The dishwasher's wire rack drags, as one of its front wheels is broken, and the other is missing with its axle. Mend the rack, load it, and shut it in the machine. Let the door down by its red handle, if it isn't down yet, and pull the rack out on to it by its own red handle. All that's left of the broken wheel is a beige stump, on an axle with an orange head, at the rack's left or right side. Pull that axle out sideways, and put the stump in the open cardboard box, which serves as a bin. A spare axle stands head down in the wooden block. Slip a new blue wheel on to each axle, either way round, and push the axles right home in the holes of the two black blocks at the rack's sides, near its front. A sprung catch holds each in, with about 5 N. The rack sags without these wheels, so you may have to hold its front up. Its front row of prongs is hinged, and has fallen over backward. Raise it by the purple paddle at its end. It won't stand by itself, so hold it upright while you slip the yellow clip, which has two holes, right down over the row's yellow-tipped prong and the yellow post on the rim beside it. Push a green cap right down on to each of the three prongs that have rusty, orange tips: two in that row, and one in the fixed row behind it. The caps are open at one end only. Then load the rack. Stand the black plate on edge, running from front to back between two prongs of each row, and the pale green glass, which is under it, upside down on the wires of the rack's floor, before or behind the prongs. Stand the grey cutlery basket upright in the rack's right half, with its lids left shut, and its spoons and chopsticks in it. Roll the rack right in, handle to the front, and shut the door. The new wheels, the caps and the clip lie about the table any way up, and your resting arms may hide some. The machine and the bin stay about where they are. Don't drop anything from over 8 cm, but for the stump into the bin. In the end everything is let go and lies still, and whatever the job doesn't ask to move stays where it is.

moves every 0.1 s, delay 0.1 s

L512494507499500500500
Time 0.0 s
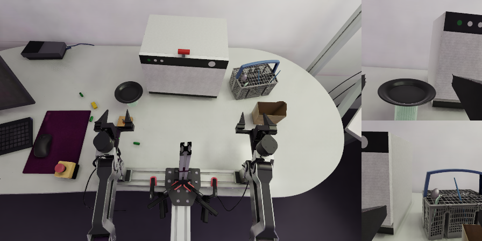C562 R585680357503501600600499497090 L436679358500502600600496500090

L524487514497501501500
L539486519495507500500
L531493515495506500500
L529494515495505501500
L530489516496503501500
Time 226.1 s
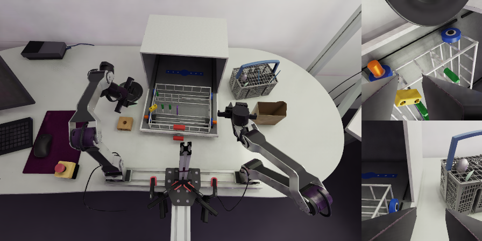C562 R567686373506536593600503493030 L451690380552582524537453580027

L473506500511498496500
L471505503516502495500
L463509504518500494500
L463512504518499494500
L465515505518499494500
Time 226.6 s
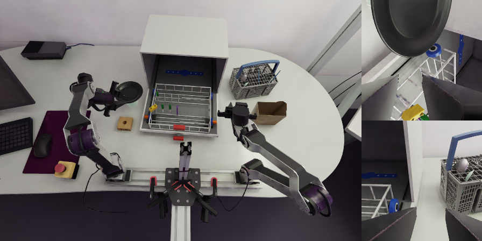C562 R567686373506536593600503493030 L436692382560565546535427559027

L467518505517499494500
L479514502509499496500
L482513502507499497500
L483510505511500497500
L482511505511499497500
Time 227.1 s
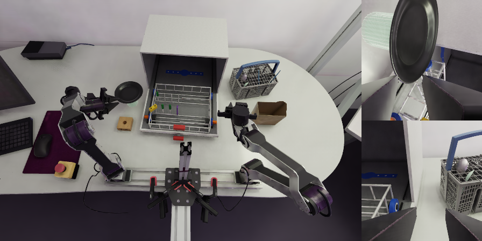C562 R567686373506536593600503493030 L426696385565550557530414541027

L488511501505499497500
L491509501504499498500
L491506502506500498500
L490506502506500498500
L491507502504499498500
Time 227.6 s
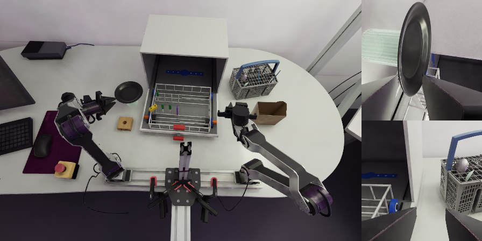C562 R567686373506536593600503493030 L421699386567539563526408529027

L491506502504499499500
L492504502505500499500
L491504502505500499500
L493504502503500499500
L495502501
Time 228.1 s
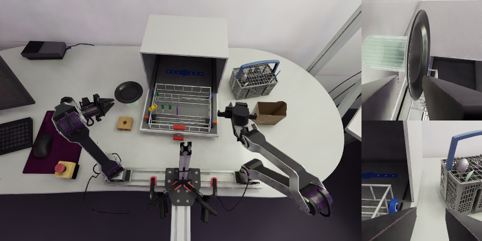C562 R567686373506536593600503493030 L419701386568534565524406523027

L498500501
L498499501
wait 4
L504503508
L509507513
L511508512
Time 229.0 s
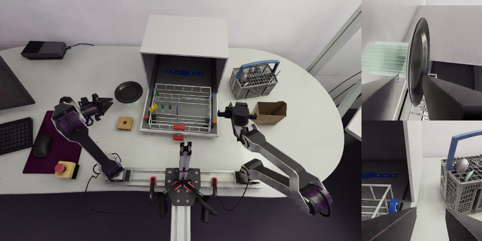C562 R567686373506536593600503493030 L417701390567532567524405522027

L513509508
L511508507
L510507506
L509506504
L508506504
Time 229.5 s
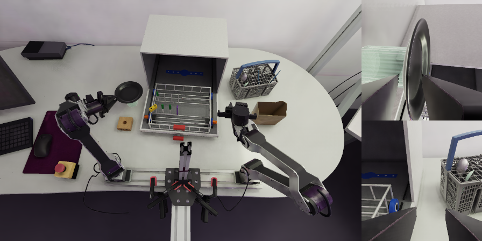C562 R567686373506536593600503493030 L421703393567532567524405521027

L508505504
L508506504
L507505503
L505504501499500500472
L503503500499500500472
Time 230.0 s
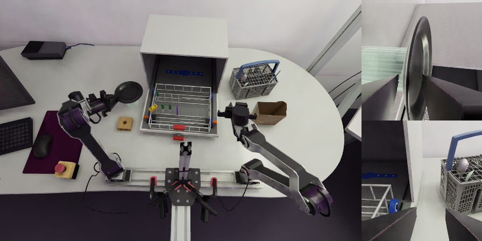C562 R567686373506536593600503493030 L423705395568532566524405521021

L502503499499500501485
L503501499
L503500499
L503499500
L502499500
L502499500
L502499500
L502500500
L502500499
L502500500
L502499500
L502499500
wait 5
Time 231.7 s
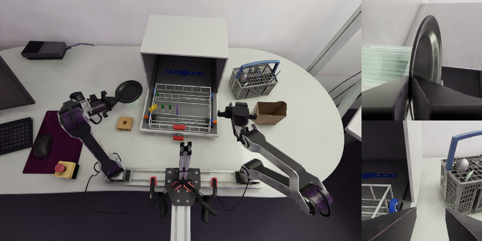C562 R567686373506536593600503493030 L424706395567534566524406523005

hold
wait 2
L501485500
L501471499
L510461498501501507496
L516457498502502515496
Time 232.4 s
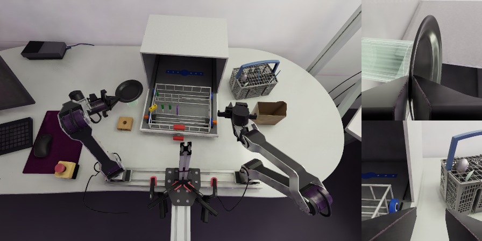C562 R567686373506536593600503493030 L425700394566537565526407526005

L526455496502504519496
L530454495503504521496
L532454495503504522496
L533454494503505522496
L533455494503505521496
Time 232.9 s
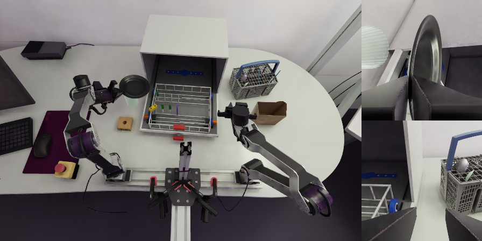C562 R567686373506536593600503493030 L437685391554557562554420526005

L533456494503505521496
L534460494503505520496
L535463494502505520496
L534469494502505520496
L535472495502505520496
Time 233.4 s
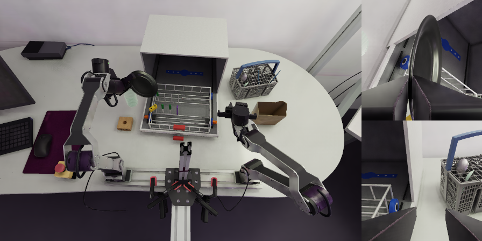C562 R567686373506536593600503493030 L451671387533574558581446523005

L535478495501505520496
L536482495501505520496
L536489495500505520496
L536494494500505519496
L536497494500505519496
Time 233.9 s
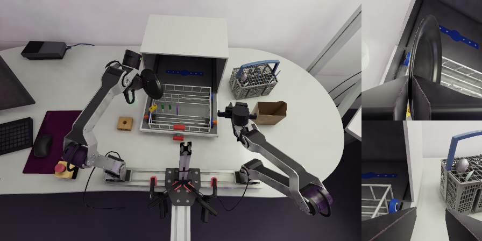C562 R567686373506536593600503493030 L465664383508582557596478518005

L536499494499504520496
L525500498500503512496
L523501499500503511496
L518500498500502513496
L521499498500502513496
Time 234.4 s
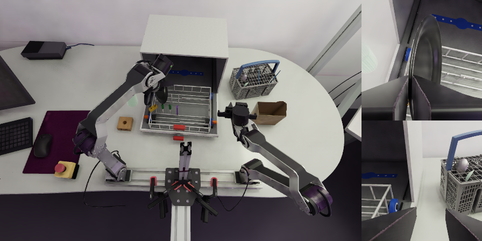C562 R567686373506536593600503493030 L477664380487582556599507513005

L515500500500502507496
L511500500500501506496
L509499500501500507496
L510499500501501507496
L510500500500501506496
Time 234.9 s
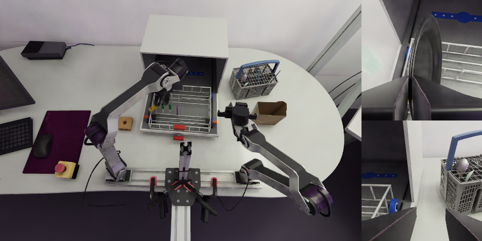C562 R567686373506536593600503493030 L483664379479580556598518511005

L508499500501500506496
L508499500501500506496
L509500500501501506496
L506499501501500504496
L503499501
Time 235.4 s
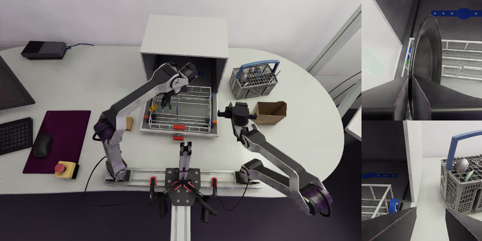C562 R567686373506536593600503493030 L487665379473578557596526510005

L501499502
hold
hold
hold
hold
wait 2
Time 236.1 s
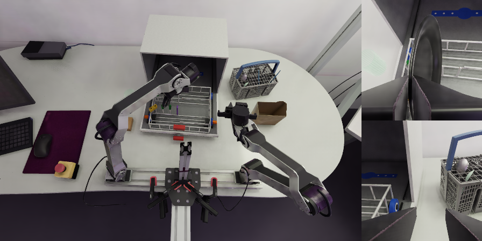C562 R567686373506536593600503493030 L487665379472578557596527510005

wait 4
L501498499500499506496
L501497498501498513496
L504512498500499510496
L505528498499500504496
L501536498
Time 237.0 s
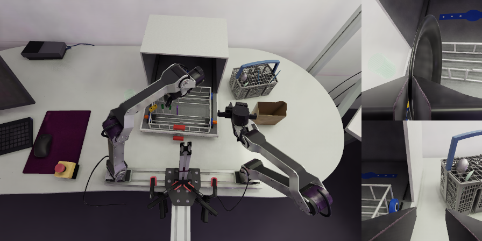C562 R567686373506536593600503493030 L488665379463573558592536513005

L498533497
L498523497
L498517497
L499515498
L499514498
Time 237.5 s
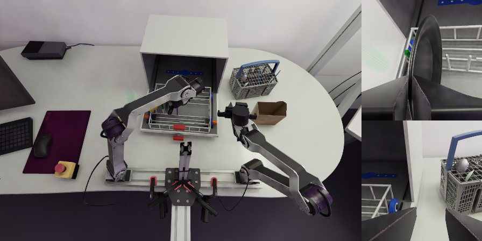C562 R567686373506536593600503493030 L488678378462573557592538513005

L499511498
L499509498
L499509498
L499509499
L499509498
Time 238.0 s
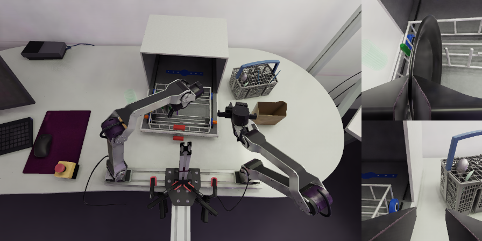C562 R567686373506536593600503493030 L487683378462573557592538513005

L499508498
L499505499
L500503499
L500502499
L499502499
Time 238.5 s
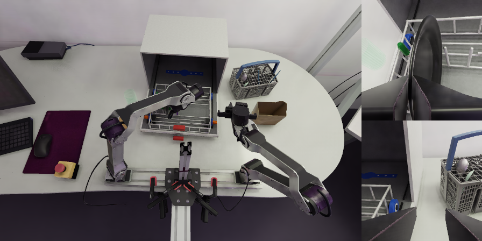C562 R567686373506536593600503493030 L488684378462573557592538513005

L499502499
L499502499
L500502499
L500502499
L499502499
L499502499
L499502499
L499502499
L499502499
L500500499499501500532
L500499499499501500532
L499499499499500500523
L499501499499500500506
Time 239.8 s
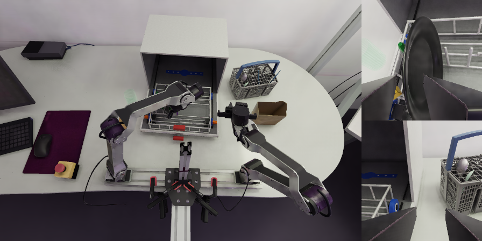C562 R567686373506536593600503493030 L487683378462573557592537513032

L500502499
L500502499
L504491492
L509479485
L500481489500499498500
L487489496502497495500
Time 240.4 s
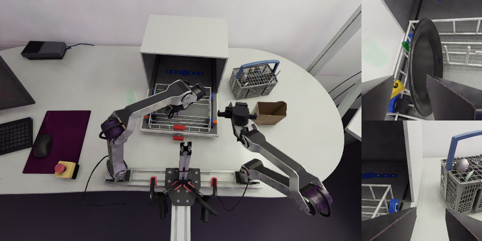C562 R567686373506536593600503493030 L489679374462573557592537513035

L470501503502494494500
L462508507502492493500
L458511509501492494500
L471509505500494496500
L471509505501494496500
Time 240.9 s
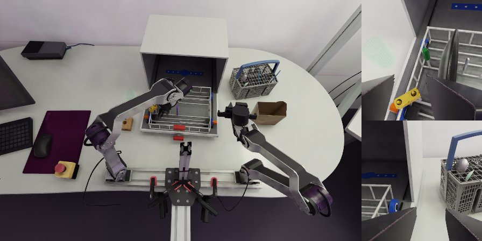C562 R567686373506536593600503493030 L476678377464574558593527523035

L468511507502494495500
L460513508502492494500
L471509504500494496500
L473511505500494496500
L471515510501493494500
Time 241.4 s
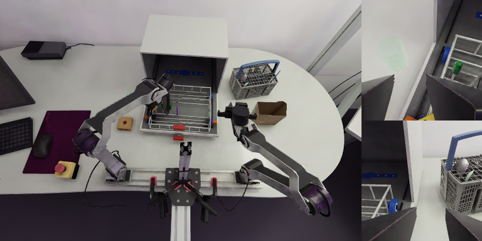C562 R567686373506536593600503493030 L464681381465574557593518533035

L464519512502490494500
L465522514502489495540
L470525515501489495540
L473526515500489495535
L482521509499493497516
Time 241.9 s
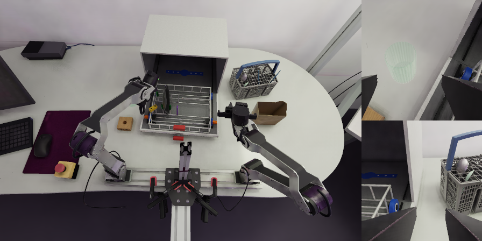C562 R567686373506536593600503493030 L450688389464574557588506548072

L486519508499494498506
L488517508500494497500
L488517509500494497500
L490516506499495498500
L492514504498496498500
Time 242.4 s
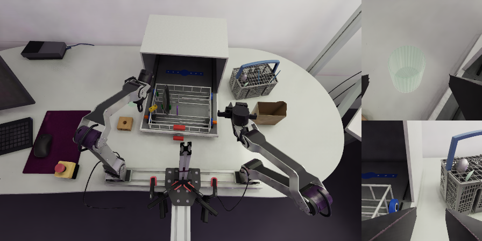C562 R567686373506536593600503493030 L444694394462574555583501556083

L493512503498497498500
L494510504499497498500
L495509504500497499500
L495509504500498499500
L494509503499498499500
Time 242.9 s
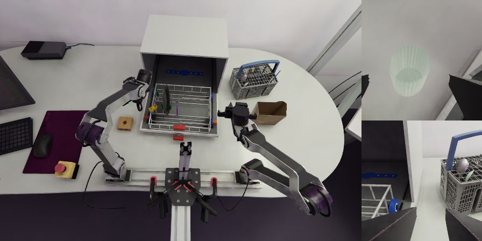C562 R567686373506536593600503493030 L442697396461575553580499560083

L495507501
L498506500
L499504500
L499504499
L499504499
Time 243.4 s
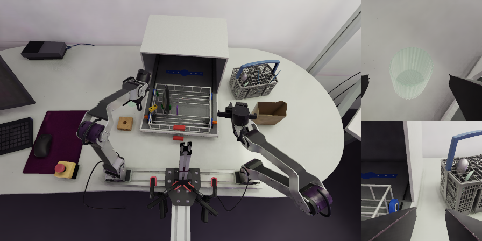C562 R567686373506536593600503493030 L441698396460575552579499561083

L499504499
L500504499
L500504499
L499502500
L499502500
L499502500
L500503499
L500503499
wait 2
L497512504
L494523508
L491531509
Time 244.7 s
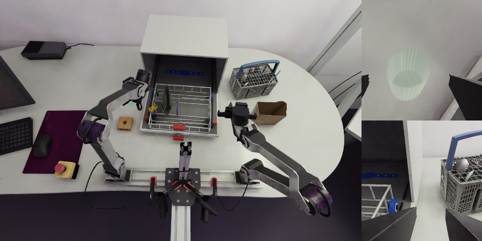C562 R567686373506536593600503493030 L440701399461575554579497562083

L491533507
L494522504
L495519503498500500500
L495517504
L495513504
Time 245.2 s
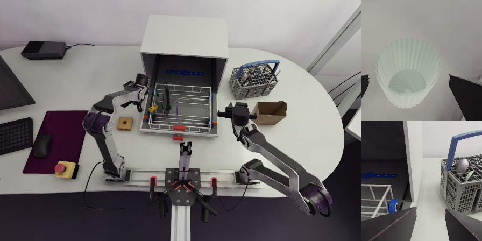C562 R567686373506536593600503493030 L438711402461575553579497562083

L495513502
L496511502
L496511502
L497508500
L498507500
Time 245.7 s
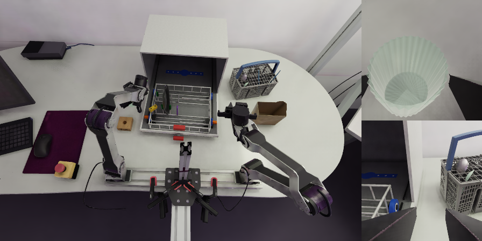C562 R567686373506536593600503493030 L436715404461576552578498562083

L498507501
L497508502
L497509502
L498506501499500500460
L499503499499500500460
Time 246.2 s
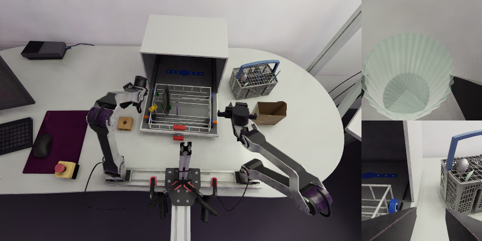C562 R567686373506536593600503493030 L435718405461576552578498562077

L499501499499500500460
L499500500500500500460
L500500500500500500460
L500500500499500500460
L499500500
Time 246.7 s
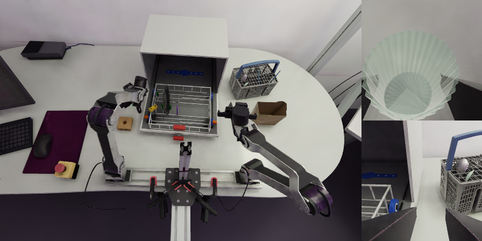C562 R567686373506536593600503493030 L435719405461576552578498562065

L499501499
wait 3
R488492499500497507500 L500486499
R476484497499493514500 L501471499500501499490
R469477496499491516500 L509463496499502493490
R470474497500491517500 L516455500503503488490
R480482498501494511500 L513463503504502491490
R482484498501495510500 L514466501503502490490
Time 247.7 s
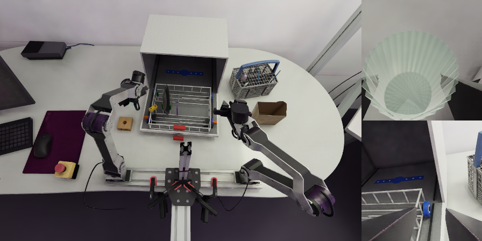C562 R556680371488538592597524503030 L439710401470582548580494560065

R477483496499494513500 L519467496501503485490
R480484497499494511500 L516470497502503487490
R480483497500494511540 L516465499503502488490
R477483497499493513540 L519465496501503485490
R480486497499494511540 L517469497501503488490
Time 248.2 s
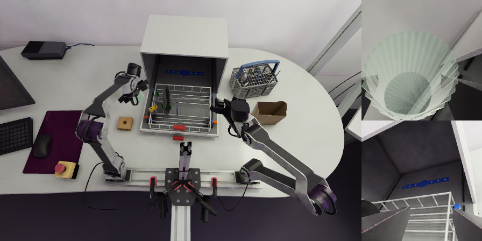C562 R545672369470534589589544513063 L448698397494589545580477556065

R480484498500495511523 L516467498502502487490
R476483497499493513511 L520466496501503484490
R479485497500494511500 L516469497502503488490
R480485498500494511500 L515467498502502488490
R475484497499493514500 L520466494500503484490
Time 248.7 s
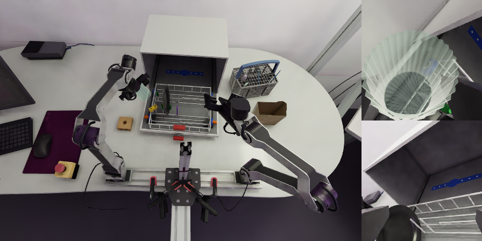C562 R536666368457528586578559520085 L456688395514589544576462553065

R480486498499495511500 L516471496501503487490
R478485497499494511500 L517470497502503487490
R473482496499492515500 L522468493500504483490
R468478496499490517500 L527465491500504480490
R468479496499491517500 L526465492501504480490
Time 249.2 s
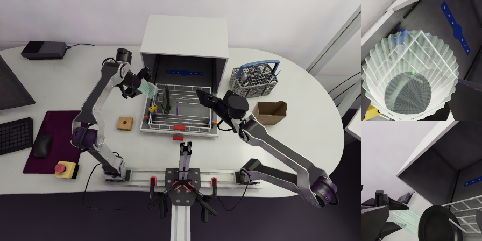C562 R524657366442518579560576526085 L466676391540583538566445551065

R468479497499491517500 L526468491500505480490
R467480496499490517500 L526471490500505480490
R480489498499494509500 L526474490500504480490
R492497500499498502500 L526476490500505480490
L527480488499506480490
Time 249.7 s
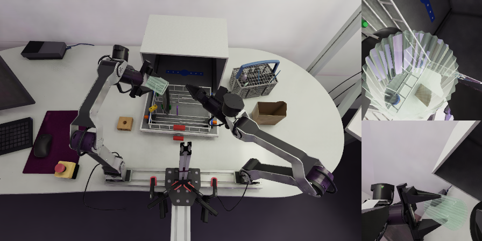C562 R512649364430503571537587532085 L479664386569565531547426549065

L527481488499506480490
L527482488499505480490
L528482487500506480490
L518488490501505489490
L516490490501504490490
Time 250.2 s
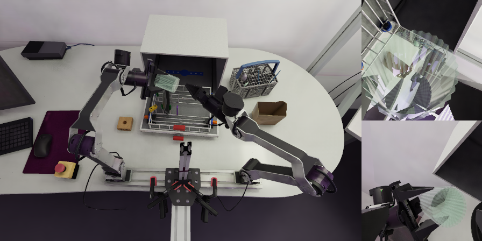C562 R512648364430503571536588532085 L490657382589539524524417550065

L518487491500504488490
L519487489501505487490
L512492491501503493490
L510493492501503494490
L510491493501503493490
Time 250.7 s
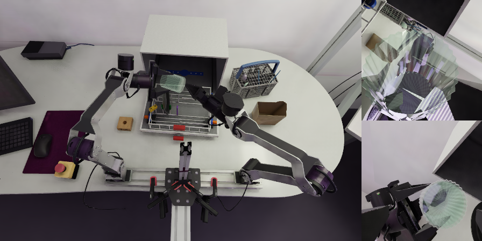C562 R512648364430504571536588531085 L496654379595525519512415551065

L510490493502503493490
L509492494501502495490
L509492494501502495490
L509492494502503494490
L509492493502503494490
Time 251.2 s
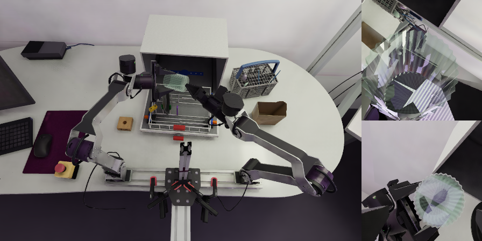C562 R512648364430504571536588531085 L500651378597516517505415552065

L506494494501502496490
L504496496
L502496497
L502495497
L502496497
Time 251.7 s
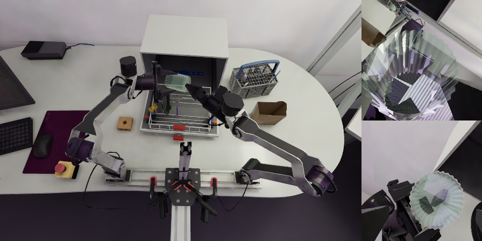C562 R512648364430504571536588531085 L501651377598512516502415552065

L502495497
L502495497
L502495497
L502495497
L502495497
L501496498
L501497499
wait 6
R495501506
R491502511
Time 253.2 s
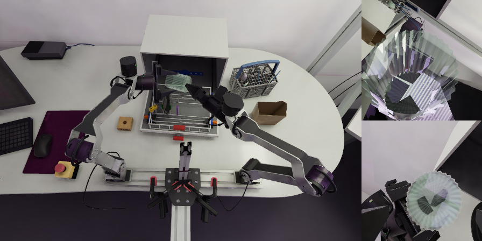C562 R512648365430504571536588531085 L502650376598511515502414551065

R489503514
R491502512
R494501509
R495500507
R495499507
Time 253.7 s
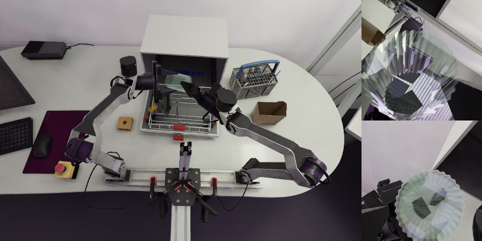C562 R507650369429505571537588531085 L502650376598511515502414551065

R495499507
R495500507
R496500506
R498499504501500501460
R499498502501500501460
